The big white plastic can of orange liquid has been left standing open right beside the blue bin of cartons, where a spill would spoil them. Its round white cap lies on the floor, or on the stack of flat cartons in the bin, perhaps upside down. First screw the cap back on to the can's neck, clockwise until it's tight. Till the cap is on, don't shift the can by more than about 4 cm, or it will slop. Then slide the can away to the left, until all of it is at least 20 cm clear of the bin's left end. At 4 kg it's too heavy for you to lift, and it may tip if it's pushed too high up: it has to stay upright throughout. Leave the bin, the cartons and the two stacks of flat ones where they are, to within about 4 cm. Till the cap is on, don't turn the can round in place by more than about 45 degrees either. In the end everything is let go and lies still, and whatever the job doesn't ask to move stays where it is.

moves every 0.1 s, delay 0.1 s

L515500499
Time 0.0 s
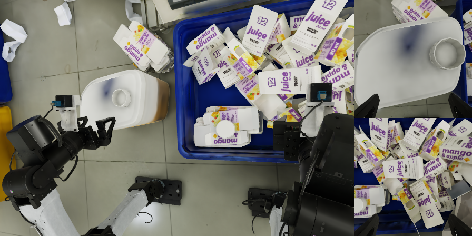C612 R519641245503588547600496500094 L386640243504588547600496499094

L530501498500498500500
L549501496501497500500
L556499495502493500500
L556497496503489501500
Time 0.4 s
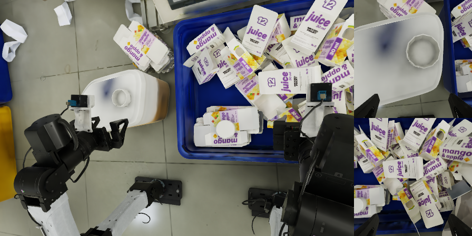C612 R519641245503588547600496500094 L398641242506589545600496494094

L553499498504486501500
L549504500504484501500
L547508502503483501500
L545514504504483501500
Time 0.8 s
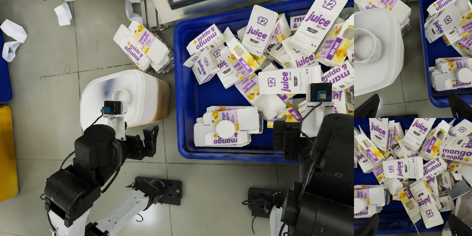C612 R519641245503588547600496500094 L420643239505589546600497495094

L545517504504484500500
L544522504506485500500
L543528504505486500500
L542535505505487501500
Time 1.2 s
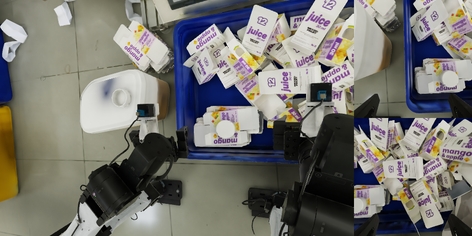C612 R519641245503588547600496500094 L438650237501589546600498502094

L543539506505487500500
L543541506506488500500
L544542506506489499500
L540538506506490499500
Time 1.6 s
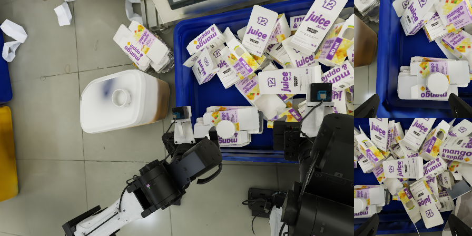C612 R519641245503588547600496500094 L455665236495588547600500509094

L536535506506491499500
L526526506506492500500
L518519505505494500500
L508509505504495501500
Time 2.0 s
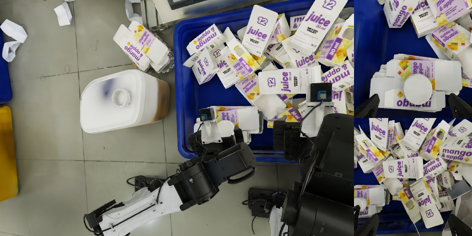C612 R519641245503588547600496500094 L465675236494588548599499514094

L502503504504496501500
L498501504503497502500
L498500503503498502500
L497500503503498503500
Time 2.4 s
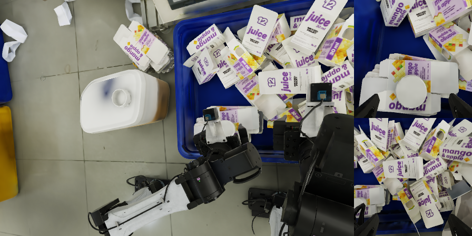C612 R519641245503588547600496500094 L467676236494587549599497516094

L497500503503499503500
L497501502502499503500
L497501501
L498501500
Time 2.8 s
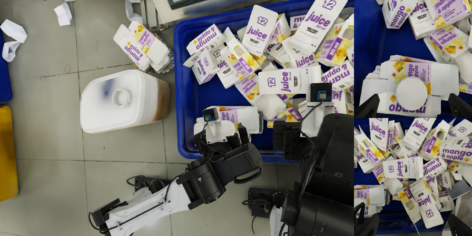C612 R519641245503588547600496500094 L466676237493586551598498517094

hold
hold
hold
hold
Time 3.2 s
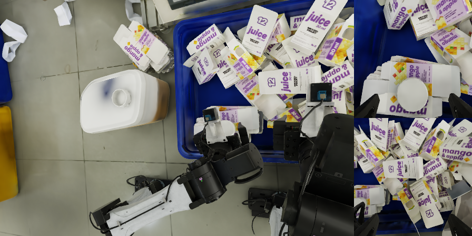C612 R519641245503588547600496500094 L466676237492585551598499518094

hold
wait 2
L500505500
L500511500
L500519499500500500492
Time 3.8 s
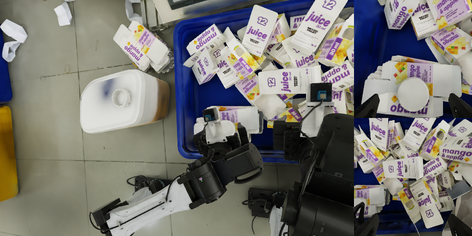C612 R519641245503588547600496500094 L466677237491585551598500518094

L500525499500500500492
L502525500500500499492
L503522501
L504517502501500497500
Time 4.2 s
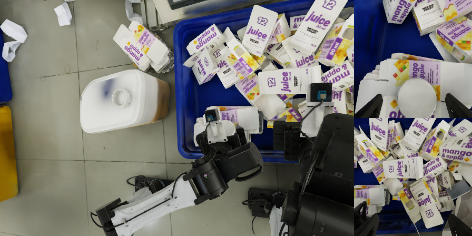C612 R519641245503588547600496500094 L465684236489586550598502518084

L504512502501500497500
L504507501
L503504501
L502504501
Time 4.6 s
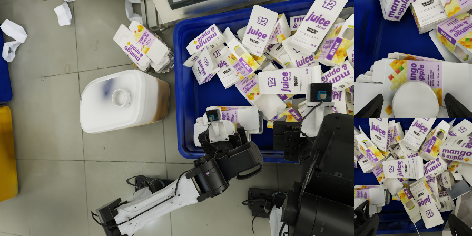C612 R519641245503588547600496500094 L465687236490586551598500518084

L501504500
L501504500
L500504499
L500503499
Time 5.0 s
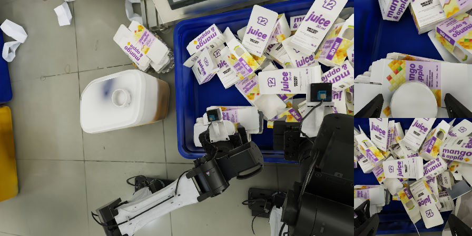C612 R519641245503588547600496500094 L465687237491586551598500518084

hold
hold
hold
hold
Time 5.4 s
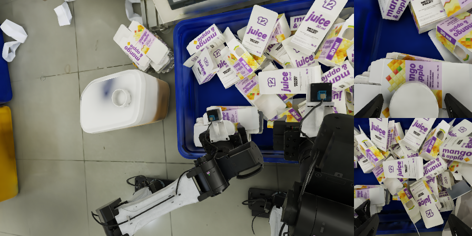C612 R519641245503588547600496500094 L465688237491585551598500518084

hold
L500500499500500500460
L500500500500500500460
L500499500500500500460
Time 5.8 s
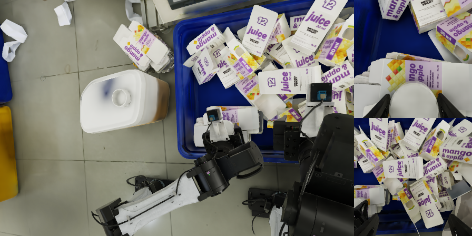C612 R519641245503588547600496500094 L465688237491585551598500518054

L501499500500500500460
L501499500500500500460
L501499500500500500460
L500484500
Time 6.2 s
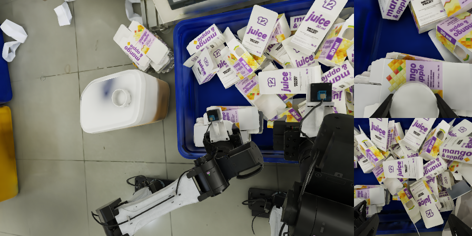C612 R519641245503588547600496500094 L465688237491585551598500518054

L499468500
L487451504502497498490
L473442507503494497490
L455440507504491498490
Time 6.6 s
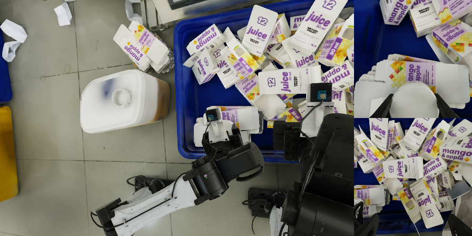C612 R519641245503588547600496500094 L466681237492585552598498518054

L445438510506489498490
L442439511507488498490
L442441512507488498490
L442442512507489499490
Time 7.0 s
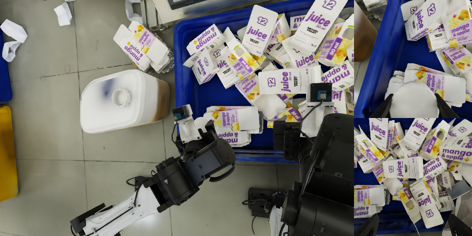C612 R519641245503588547600496500094 L451664240490584554595493529054

L442442512508489499490
L441444510507490500490
L439444510506490501490
L438453509502490503490
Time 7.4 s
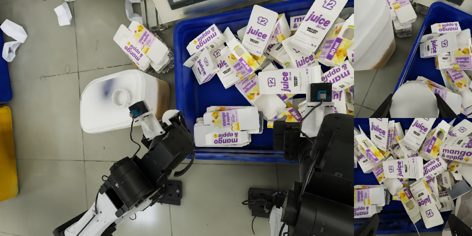C612 R519641245503588547600496500094 L434647245486581557590486542054

L438463508499491504490
L442482505492493505490
L448497503486496506490
L462505502485499505490
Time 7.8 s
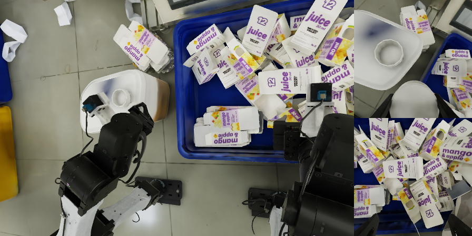C612 R519641245503588547600496500094 L412636250475581553582489556054

L474508502486501505490
L487504499491503503490
L494499498496503501490
L498498497498503500490
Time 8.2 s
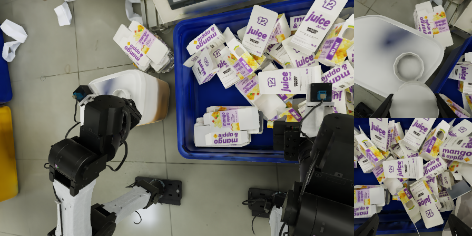C612 R519641245503588547600496500094 L406639251471585544582498558054

L498498498
L498498498
L498498498
L498498498
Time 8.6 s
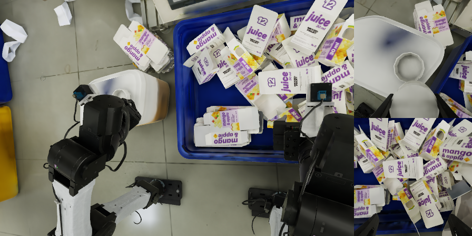C612 R519641245503588547600496500094 L406639251471585544582499557054

L499498498
L499498498
L500498499
hold
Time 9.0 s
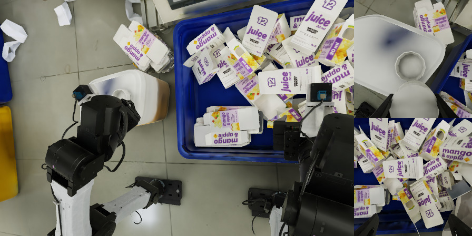C612 R519641245503588547600496500094 L406639251472586543583499556054

hold
hold
hold
L494499508
L487499514
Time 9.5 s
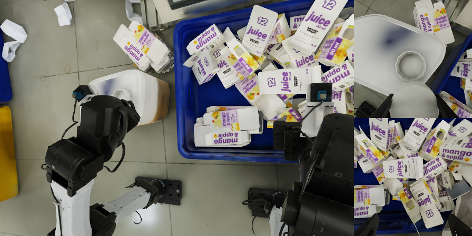C612 R519641245503588547600496500094 L406639250472586542583500556054

L484499519
L486500523
L492502523
L494504522
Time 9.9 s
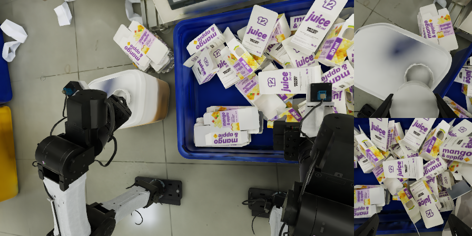C612 R519641245503588547600496500094 L399638254471586542582499558054

L497504518
L498505515
L500506512502498500490
L501508511502494500490
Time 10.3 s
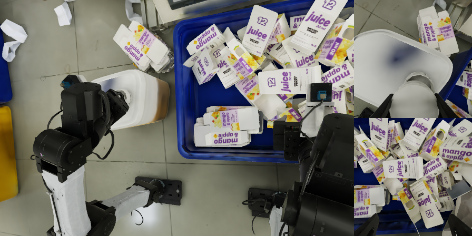C612 R519641245503588547600496500094 L398639257472586542582499557054

L501512509501491500490
L501515508500488501490
L499517507500487502490
L500518505500486502490
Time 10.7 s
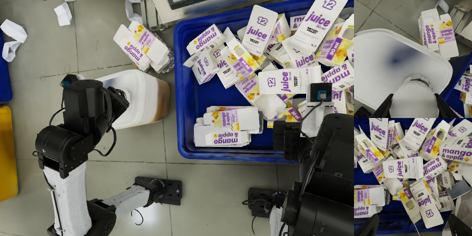C612 R519641245503588547600496500094 L398640258469586541577497564054

L499520504498493501490
L499522503497499501490
L499522501496503501490
L501517501497511501490
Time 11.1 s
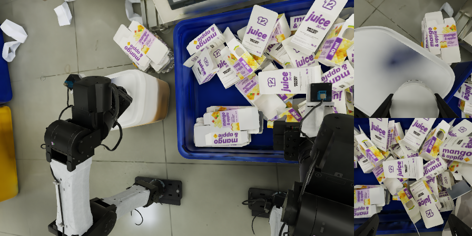C612 R519641245503588547600496500094 L398643259466585540574497567054

L501514501499517501490
L501512501498515500490
L501514501497517500490
L501515501495520501490
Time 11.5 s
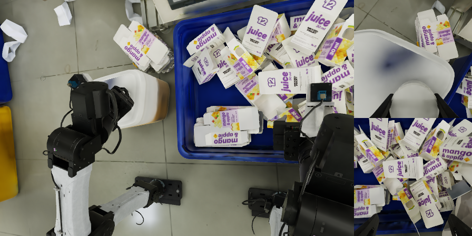C612 R519641245503588547600496500094 L398644260472584546582496557054

L502515501496524501490
L502515501495526501490
L502513500496526501490
L502510500497526501490
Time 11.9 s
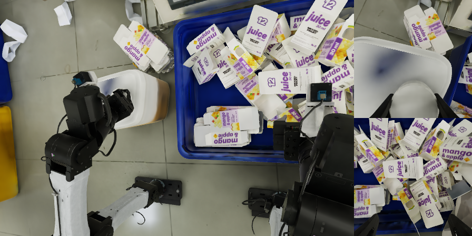C612 R519641245503588547600496500094 L398646260482584551593497538054

L502510500497526501490
L501510500496527501490
L501510500497527501490
L502510500497527501490
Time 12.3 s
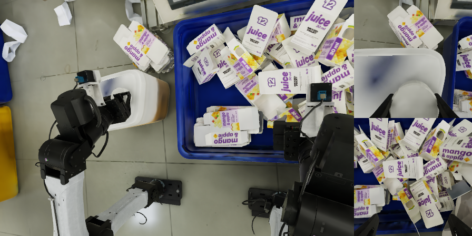C612 R519641245503588547600496500094 L399646260496585553599497513054

L501510500498523502490
L501510499498519502490
L500510499498512501490
L500510500498507501490
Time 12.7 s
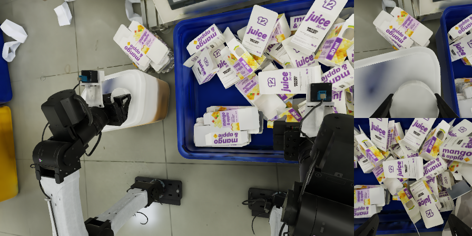C612 R519641245503588547600496500094 L400646260507585553600497492054

L499510500497504501490
L499510500497502501490
L499510500
L499510500
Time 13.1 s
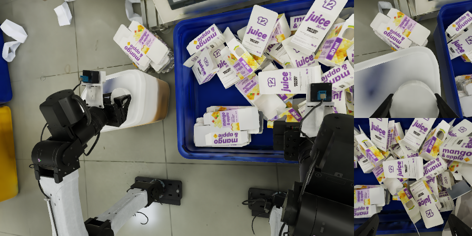C612 R519641245503588547600496500094 L400646260508585553599498487054

L499509500
L499509500
L499509500
L499509500
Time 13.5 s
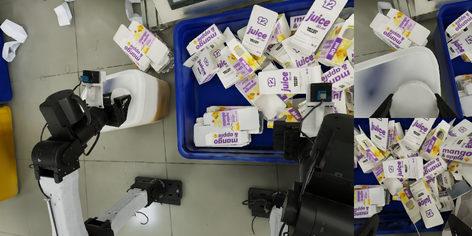C612 R519641245503588547600496500094 L400646260509584553599498487054

L499509499
L499509499
L499509499497499500490
L499509499497499500490
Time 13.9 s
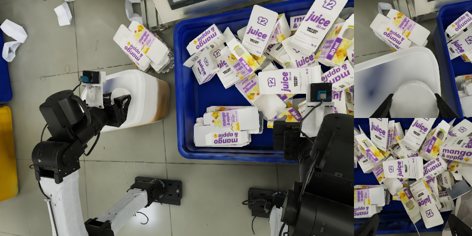C612 R519641245503588547600496500094 L400646260509584553599498486054

L499509499497499500490
L499509499496499500490
L499509499496499500490
L499509499496499500490
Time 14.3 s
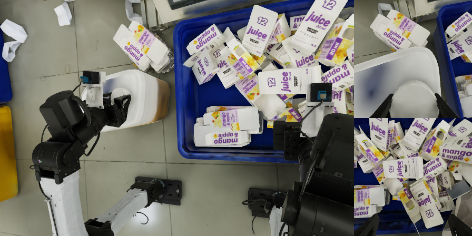C612 R519641245503588547600496500094 L400646260509584554599498486054

L500506499496508500509
L500503499496516500500
L501503499496523501500
L501503499497527501500
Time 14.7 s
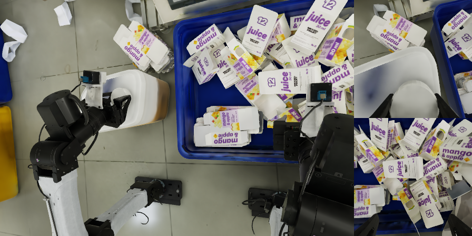C612 R519641245503588547600496500094 L400646259514584552598497478054

L501503499498529502500
L501503499499530502500
L501503498499530503500
L500502498499530503500
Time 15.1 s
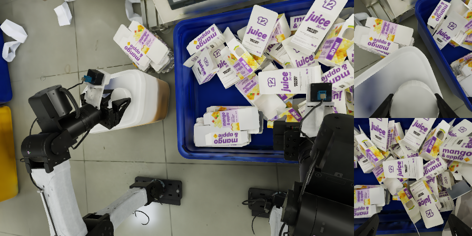C612 R519641245503588547600496500094 L401646259528584545588496453055

L500502498500530503500
L500502498500531503500
L499502498500522503500
L499502499500514503500
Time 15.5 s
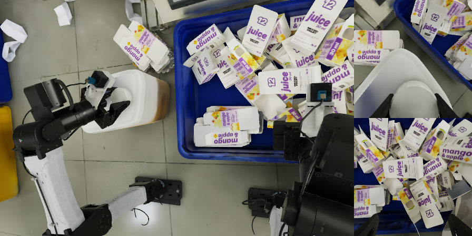C612 R519641245503588547600496500094 L401646259541585534570495428055

L498502499501507503500
L498502499500504503500
L498502499500503503500
L498502500499502503500
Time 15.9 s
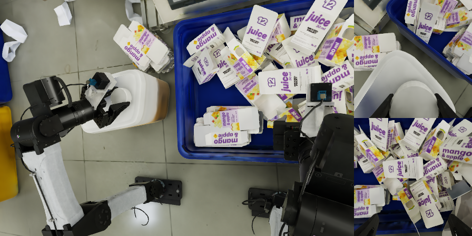C612 R519641245503588547600496500094 L401646259542584533566496425054

L498502500499502503500
L498501500
L498501500
L498501500
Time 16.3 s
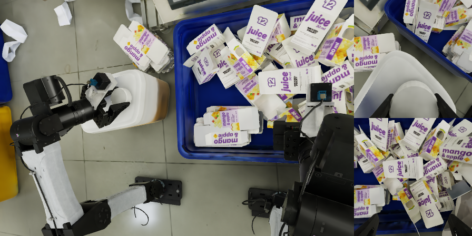C612 R519641245503588547600496500094 L401646258543585532564497424054

L498501500
L498501500
L498501500
L498501500
